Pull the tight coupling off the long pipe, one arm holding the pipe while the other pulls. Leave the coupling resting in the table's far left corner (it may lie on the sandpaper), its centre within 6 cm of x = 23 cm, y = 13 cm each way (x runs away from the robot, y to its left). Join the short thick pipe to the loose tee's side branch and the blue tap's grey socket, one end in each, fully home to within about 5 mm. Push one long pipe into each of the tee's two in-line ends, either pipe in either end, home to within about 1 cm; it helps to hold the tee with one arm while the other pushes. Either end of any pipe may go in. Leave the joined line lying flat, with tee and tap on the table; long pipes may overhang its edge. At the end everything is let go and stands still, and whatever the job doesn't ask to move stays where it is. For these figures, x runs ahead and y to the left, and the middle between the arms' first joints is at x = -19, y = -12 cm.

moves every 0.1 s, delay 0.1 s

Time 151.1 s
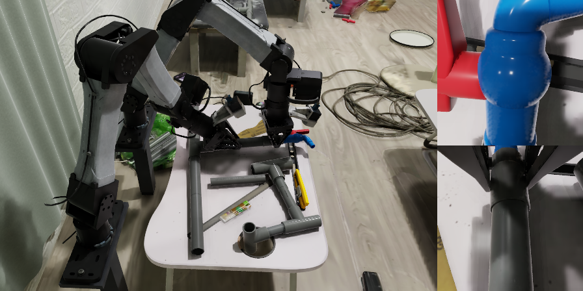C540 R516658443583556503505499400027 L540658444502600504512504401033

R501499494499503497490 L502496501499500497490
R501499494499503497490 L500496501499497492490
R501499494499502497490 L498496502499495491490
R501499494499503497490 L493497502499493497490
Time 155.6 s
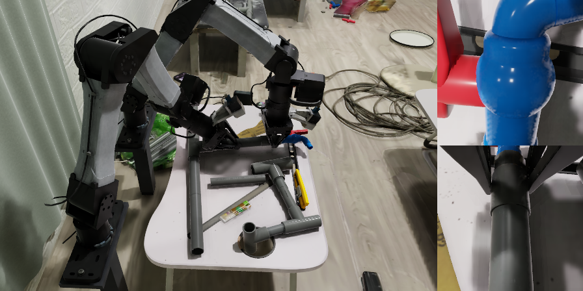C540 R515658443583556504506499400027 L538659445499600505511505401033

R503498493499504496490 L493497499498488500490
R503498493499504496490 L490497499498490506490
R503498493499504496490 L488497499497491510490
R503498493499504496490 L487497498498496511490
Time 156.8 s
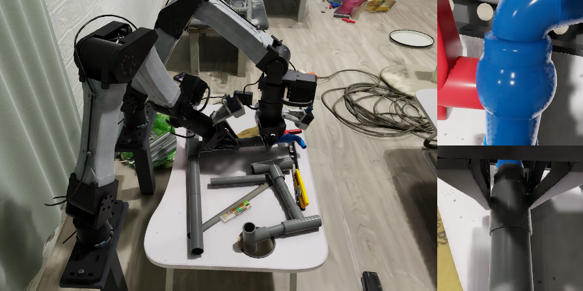C540 R515658444582557505507499400027 L534659445500600504511504401033

R503497492499504496490 L495497497498489501490
R503498492499504496490 L494496498498490506490
R503498492499504496490 L494495498498491510490
R503498492499504496490 L496495498498494510490
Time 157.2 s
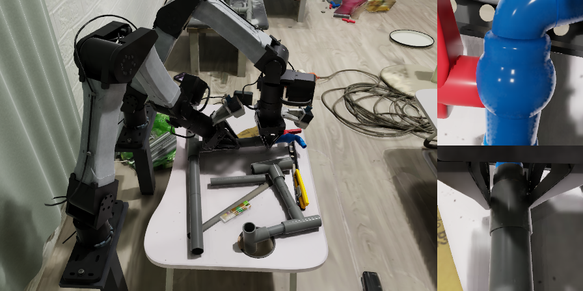C540 R515658444582557505507498400027 L534659445499600505512505401033

R502498493499504496490 L498495498498498508490
R502498493499504496490 L500495498497498500490
R503498493499504496490 L502494498497498493490
R503498492499504496490 L502495498497497493490
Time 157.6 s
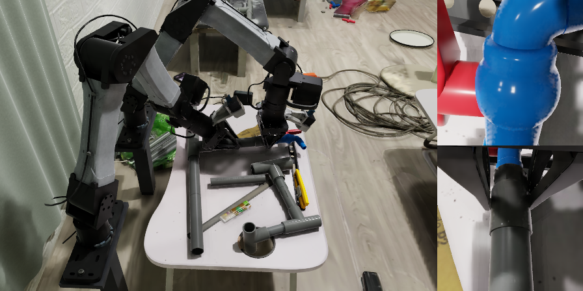C540 R515658444582557505507498400027 L534659445493600506512507401033

R503498492499504496490 L502495498497497494490
R503498492499504496490 L502495498498497496490
R503498492499504496490 L502495498498497496490
R502498493499504496490 L502495498498498497490
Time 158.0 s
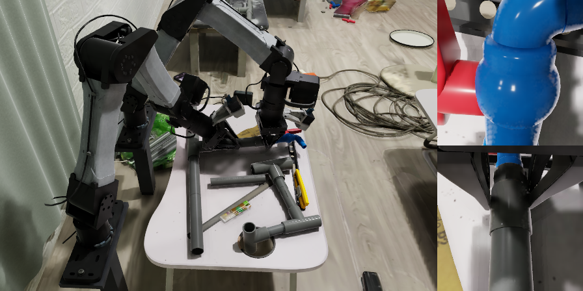C540 R515658444582557505507498400027 L534659445496600505512506401033

R502498493499504496490 L502495498498498497490
R503498493499504496490 L502495498498498497490
R503498492500505496490 L502495498498498497490
R503498492499504496490 L502495498498498497490
R503498493499504496490 L502495498498498497490
R503498492500504496490 L502495498498498497490
R503498492500504496490 L502495498498498497490
R503498493499504496490 L502495498498498497490
R501500497500502499490 L500499499499499500490
R499503500500500502490 L499502500500500503490
R499505500500500504490 L499504500500500505490
R498507500500500506490 L498506500499500506490
R498508500500500507490 L498506500499500507490
R498508500500500507490 L499505499498500507490
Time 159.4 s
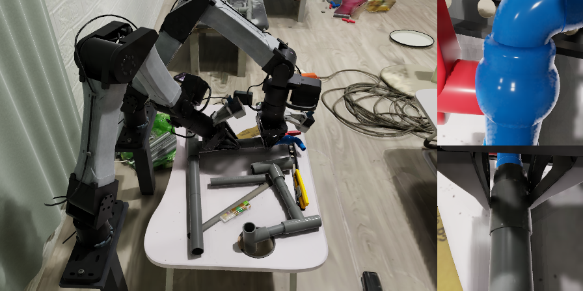C540 R515659444580559505507498400027 L534661445492600506512507401033

R499507500500501506490 L499504499498500507490
R499507500500501506490 L499503499498500506490
R499506500500501505531 L500501499497500504524
R499506500501500504531 L499501499497500502524
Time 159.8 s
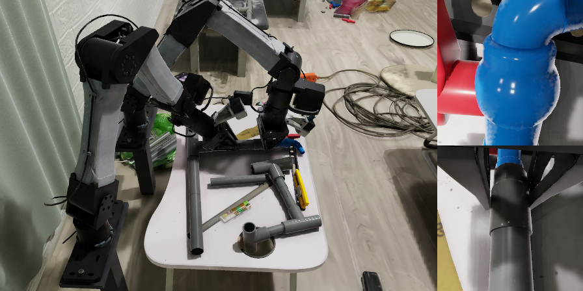C540 R515660444578562504507498400029 L533662445486599506511508401034

R499506499501500504526 L500501499497499501521
R498505496499501503500 L511500502499500496500
R498505495499501503500 L517500503500501493500
R498505495499501503500 L518500503501501493500
